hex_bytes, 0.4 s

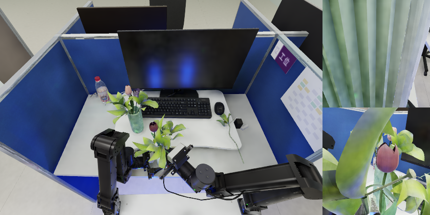R -4 573 280, -69 -7 72, 73 -5 69, 3. L -8 800 318, 98 14 17, 17 -1 -99, 72. Camera 854, -1 77 64, 100 2 0

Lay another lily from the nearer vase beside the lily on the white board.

C067867C18087F4801FE88017F9804800800800422
